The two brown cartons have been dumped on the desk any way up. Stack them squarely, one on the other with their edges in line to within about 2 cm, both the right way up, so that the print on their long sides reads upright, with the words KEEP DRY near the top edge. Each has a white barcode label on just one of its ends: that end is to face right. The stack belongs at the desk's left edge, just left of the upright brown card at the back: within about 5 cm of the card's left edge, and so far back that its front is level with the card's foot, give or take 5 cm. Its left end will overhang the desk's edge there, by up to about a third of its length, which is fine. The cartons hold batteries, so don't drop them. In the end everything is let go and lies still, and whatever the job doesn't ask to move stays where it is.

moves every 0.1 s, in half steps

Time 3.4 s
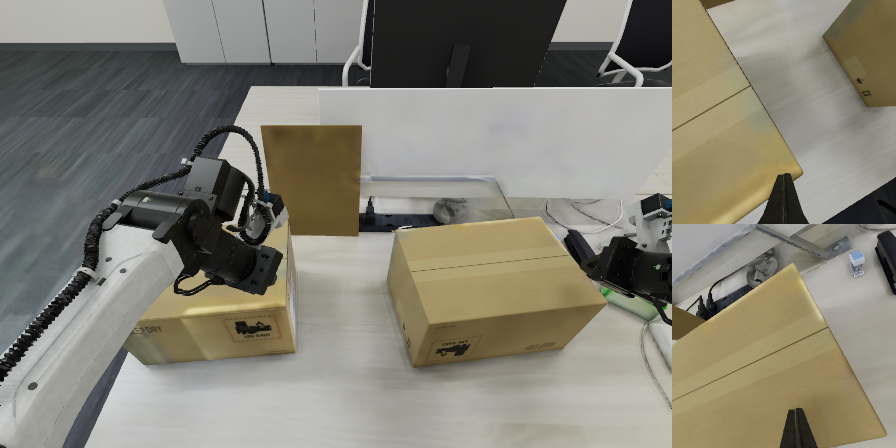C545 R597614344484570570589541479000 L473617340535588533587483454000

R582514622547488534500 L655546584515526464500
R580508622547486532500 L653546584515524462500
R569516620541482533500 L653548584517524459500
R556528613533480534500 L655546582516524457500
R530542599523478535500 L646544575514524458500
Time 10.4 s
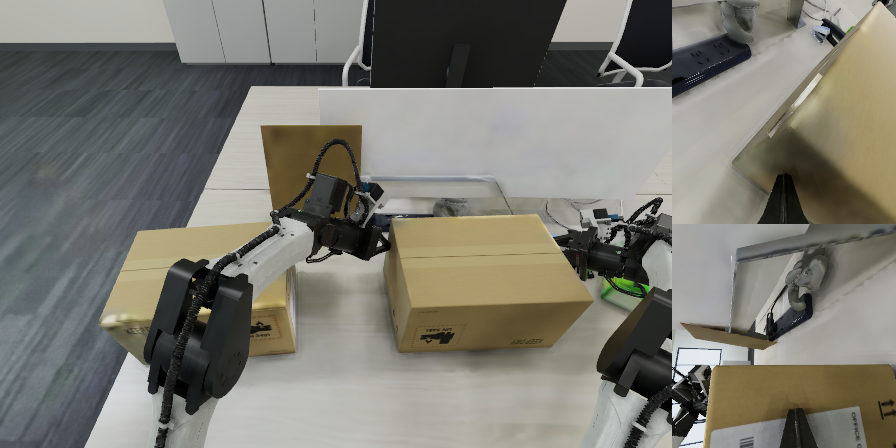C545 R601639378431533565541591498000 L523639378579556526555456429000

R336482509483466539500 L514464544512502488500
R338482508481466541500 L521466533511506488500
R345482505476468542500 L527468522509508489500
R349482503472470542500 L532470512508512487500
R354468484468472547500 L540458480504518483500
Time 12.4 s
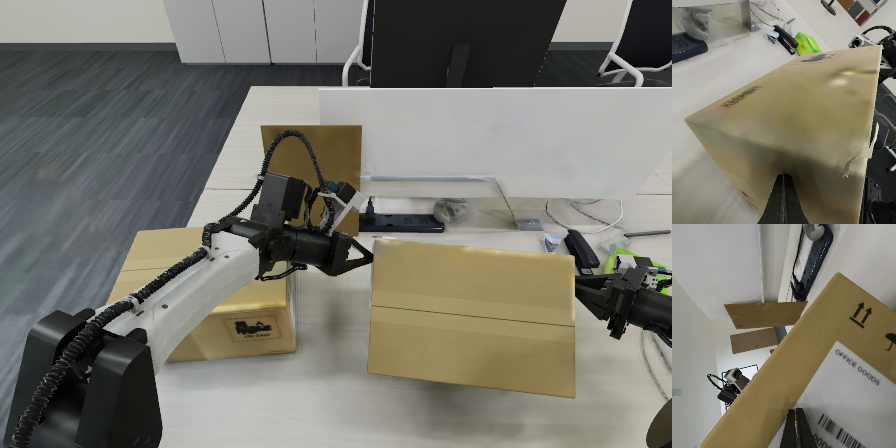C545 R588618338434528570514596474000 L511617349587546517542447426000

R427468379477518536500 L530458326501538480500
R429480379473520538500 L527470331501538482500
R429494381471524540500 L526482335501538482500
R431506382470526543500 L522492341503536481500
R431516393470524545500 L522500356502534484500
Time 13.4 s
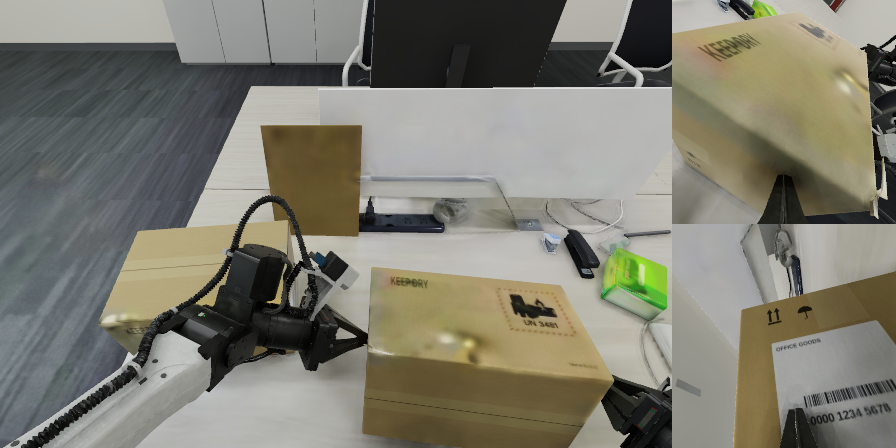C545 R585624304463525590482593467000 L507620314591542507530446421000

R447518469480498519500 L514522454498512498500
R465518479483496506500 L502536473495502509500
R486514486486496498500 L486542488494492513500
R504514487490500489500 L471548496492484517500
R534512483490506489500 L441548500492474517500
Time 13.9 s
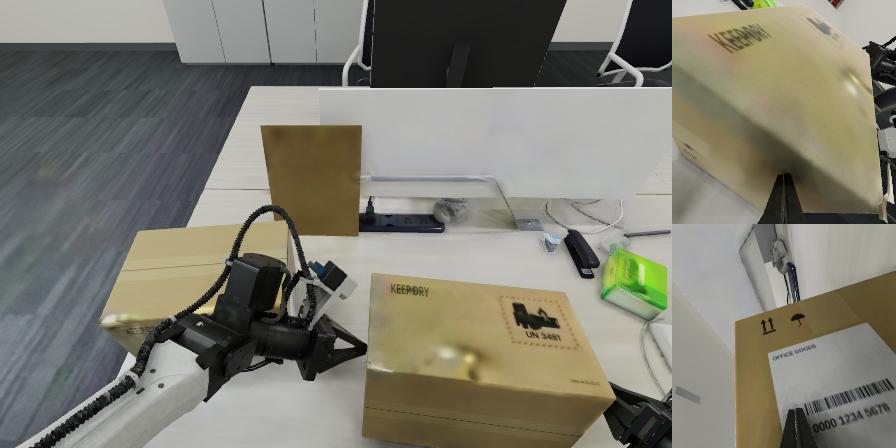C545 R585626302466526590482592466000 L505624312590544506532445423000

R562508481491512493500 L414538508496466515500
R556506484493510495500 L426520506499470510500
R537500489493506491500 L449510499499480508500
R511498492495500491500 L474516489495490507500
R505496493495500491500 L480522487493492507500
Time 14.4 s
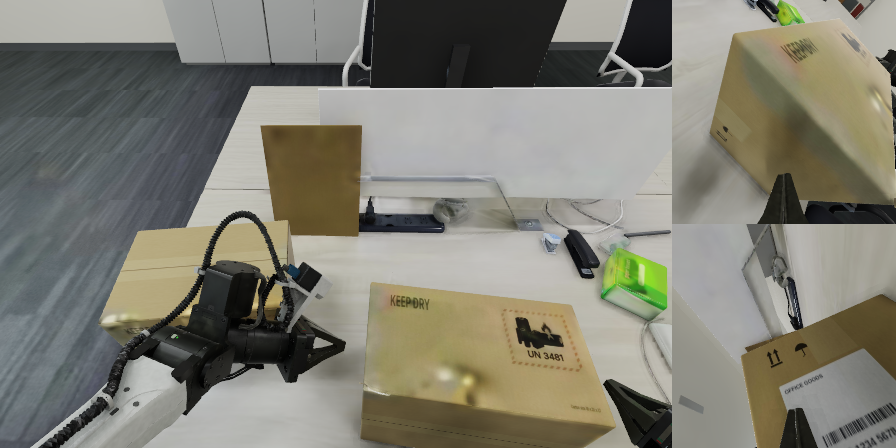C545 R592627301470527592479592466000 L498624314588545517542447426000

R505496493495500491500 L482522486493492507500
R505496493495500491500 L482522486493494507500
R505496493495500493500 L482520488493494507500
R503496494495500493500 L482520486493494507500
R503496494493500493500 L482520486493494507500
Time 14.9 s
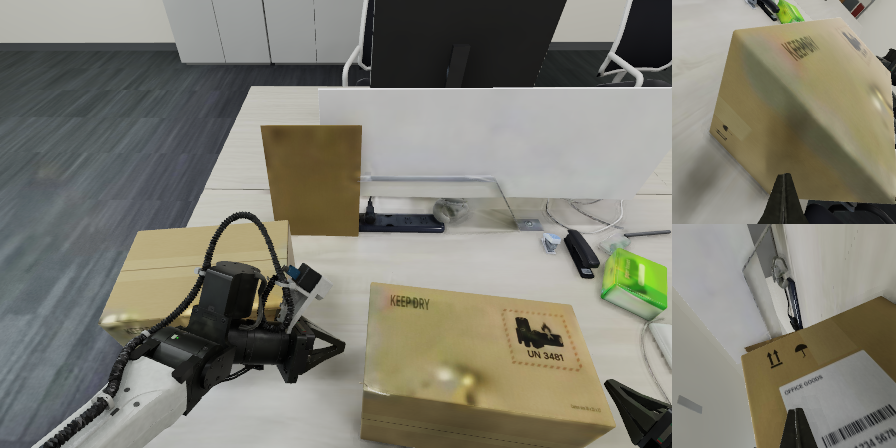C545 R592627301471527592480592466000 L498625314587546517542447426000

R503496494493500493500 L482520486493494507500
R503496492493500495500 L482520488493494507500
R503494492495500495500 L482520488493494507500
R501494492495500495500 L482520488493494507500
R501494492493500495500 L482520488493494507500
R501494492493500495500 L482518488493494507500
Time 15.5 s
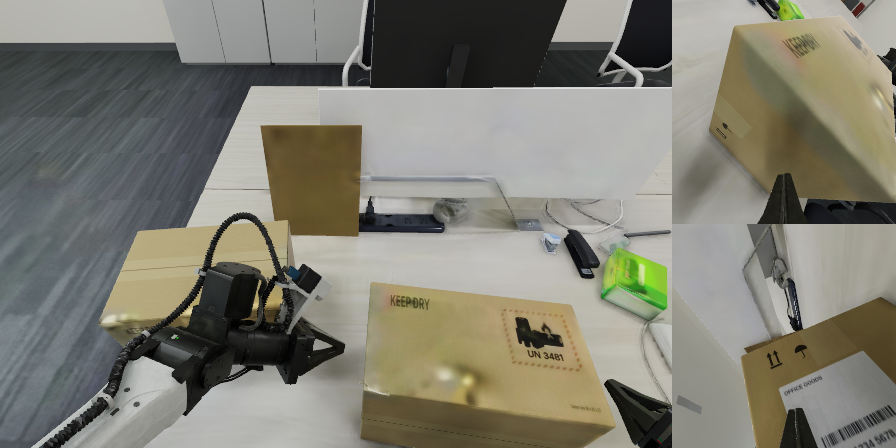C545 R592627301471527592480592466000 L497625314587546516542446427000

R501494492495500495500 L484516488495494507500
R501494492495500495500 L487510494499494504500
R501494492493500495500 L489508495
R501494494493500495500 L492506497
R501494492493500495500 L492504499
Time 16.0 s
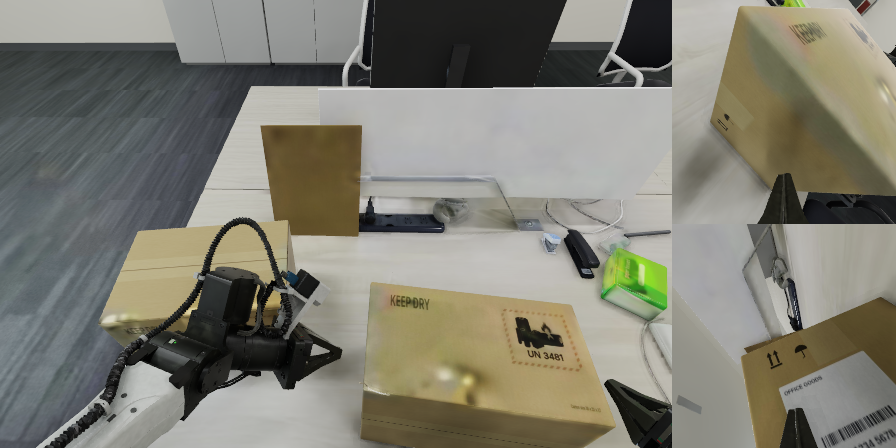C545 R592627301471527592480592466000 L496627313586548517544446428000

R501494492495500495500 L494502499
R501494492495500495500 L494502499
R501494492493500495500 L494502499
R501494492493500495500 L494502499
R501494492493500495500 L494502499
R501494492495500495500 L494502499
R501494492495500495500 L496500501
R501494494495500495500
R501494494495500495500
R501492494495500495500
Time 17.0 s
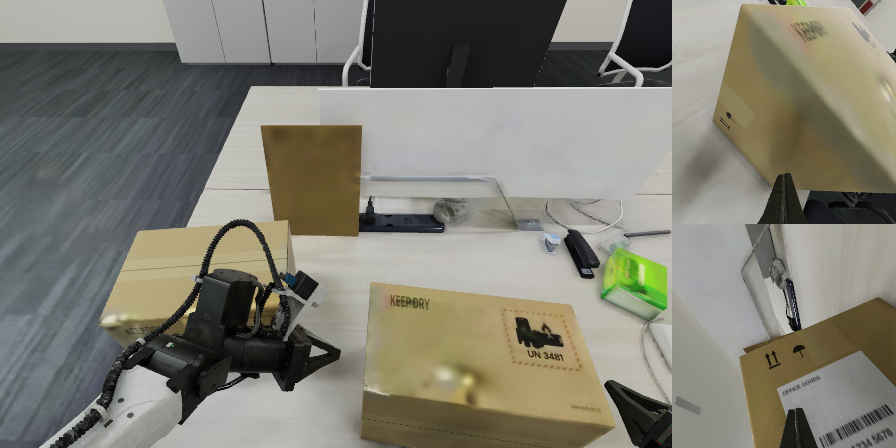C545 R592628301471528591480592465000 L496627312586549518545447428000

R500492500495496495500 L501500508506506503500
R501492506497492494500 L504500516513512508500
R499492518497486494500 L510500529526524515500
R496496529495480497500 L518496544539536519500
R493500535496478499500 L521494550549544519500
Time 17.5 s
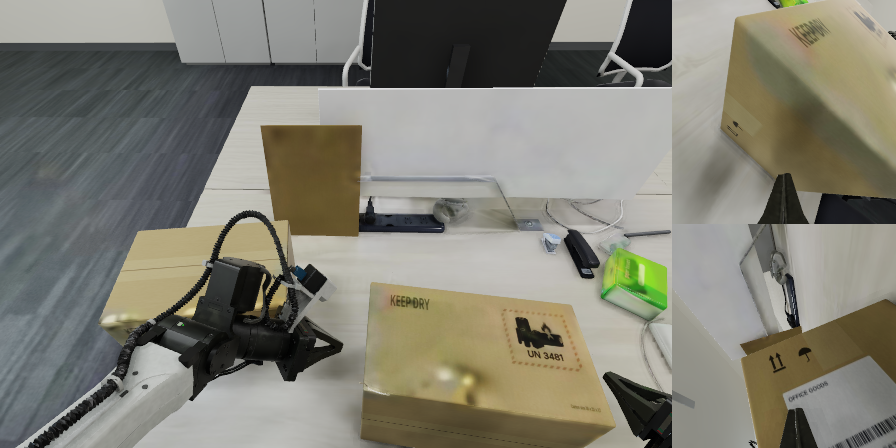C545 R592627304466529589484592464000 L497627317584552515541457420000

R495500537496478499500 L521496548553548521500
R497500535496480499500 L520500540551548519500
R498500533496482499500 L519502536547548518500
R498502527496484499500 L516504528538544515500
R499502522496486499500 L515506522532538514500
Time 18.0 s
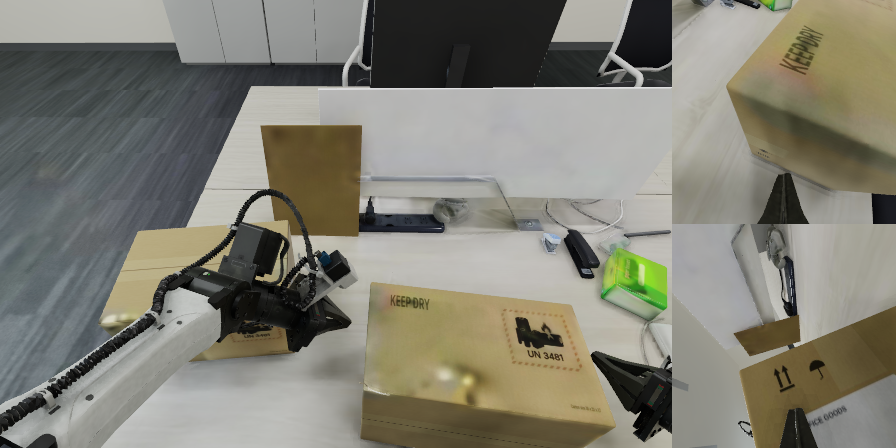C545 R592626311455529584489592463000 L500626325582557509522485404000

R498502516496490499500 L512506514523530509500
R497502510496492499500 L509506509519526507500
R499502504496494499500 L509506505511518505500
L508504503506514503500
L508504501502510502500
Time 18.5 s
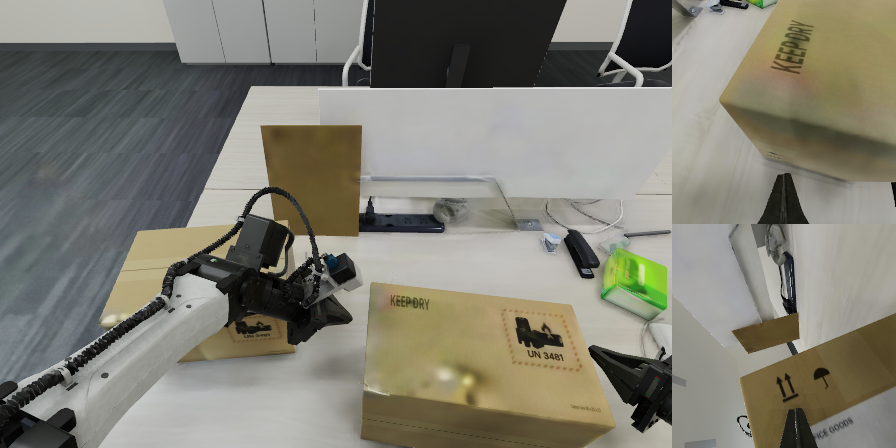C545 R592627313453529583490592462000 L501627327581559507512495401000

L508504503500508502500
L508502503500506500500
R496500499 L508502503500506500500
R494500497 L508502503500506500500
R494500497 L508502503500506500500
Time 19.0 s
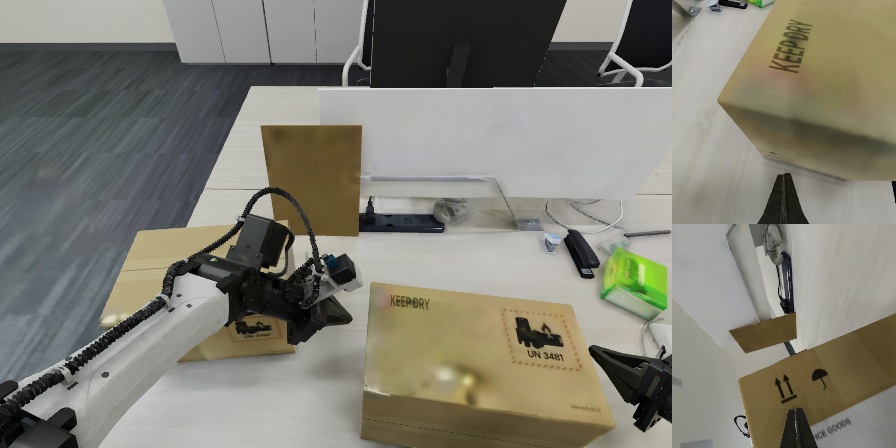C545 R592627313452531582492592461000 L501627326581559507512495401000

R496500499 L508502503500506500500
L508502503500506500500
L508502503
L506500499
L504500497
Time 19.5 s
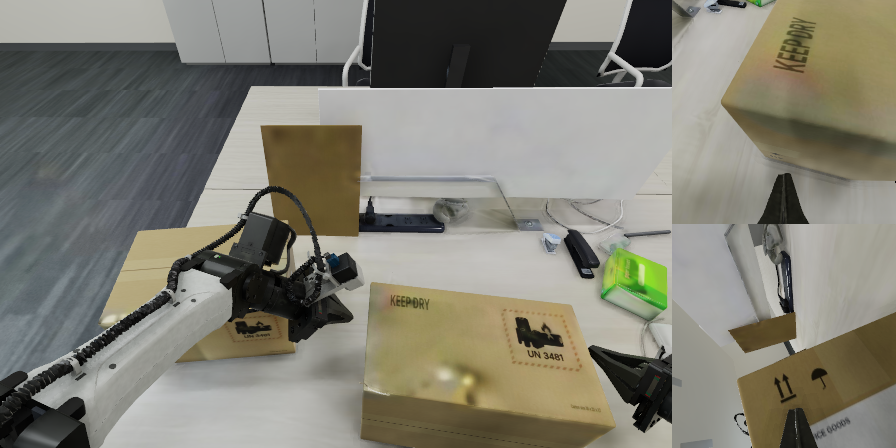C545 R592627313452531582492592461000 L501627328580559506511496401000

hold
hold
hold
hold
hold
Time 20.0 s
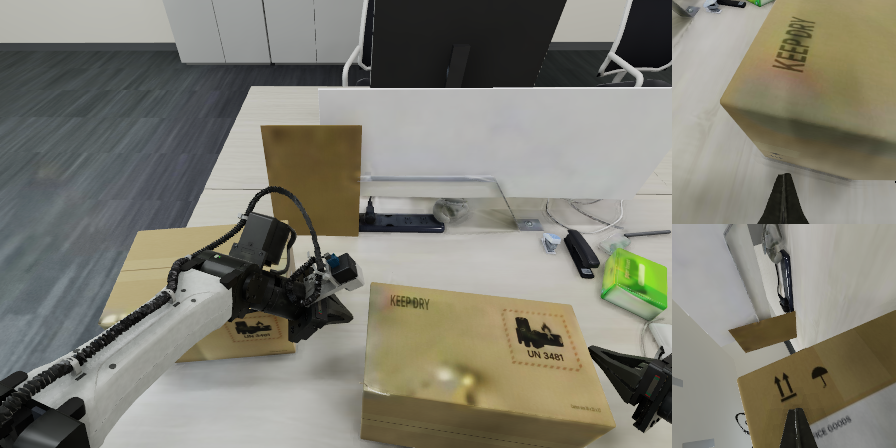C545 R592627313451531582491591461000 L501627327580559506510496401000

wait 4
R488500500500498500500 L516498496500506500500
R474500502500494500500 L527498492500510500500
R462500499499492504500 L541494486499514496500
R451500499497490506500 L544492482499516494500
R448498491493492511500 L543484478498516488500
